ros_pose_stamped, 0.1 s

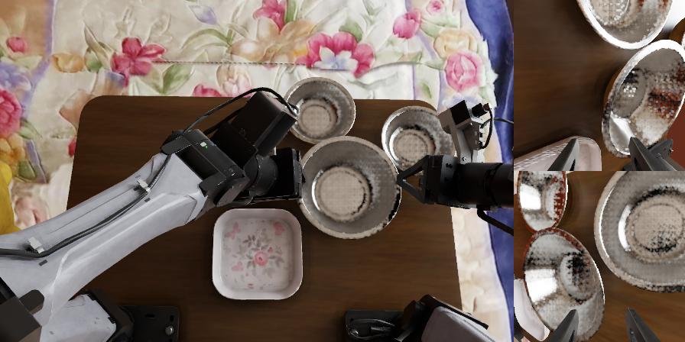R 230 -235 83, 27 47 -84, 2 -88 -48, 46. L 224 -37 79, 11 -49 -87, 0 -87 49, 48. Camera 55 4 719, 28 1 -96, 2 -100 -1
right_pose: {position: {x: 0.2303, y: -0.2354, z: 0.0826}, orientation: {x: -0.960, y: 0.026, z: -0.132, w: 0.246}}
right_gripper: {position: 0.0460}
left_pose: {position: {x: 0.2244, y: -0.0372, z: 0.0786}, orientation: {x: 0.966, y: 0.015, z: 0.054, w: 0.253}}
left_gripper: {position: 0.0482}

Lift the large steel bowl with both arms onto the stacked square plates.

right_pose: {position: {x: 0.2257, y: -0.2334, z: 0.0824}, orientation: {x: -0.959, y: 0.034, z: -0.121, w: 0.253}}
right_gripper: {position: 0.0474}
left_pose: {position: {x: 0.2244, y: -0.0372, z: 0.0786}, orientation: {x: 0.966, y: 0.016, z: 0.055, w: 0.252}}
left_gripper: {position: 0.0494}
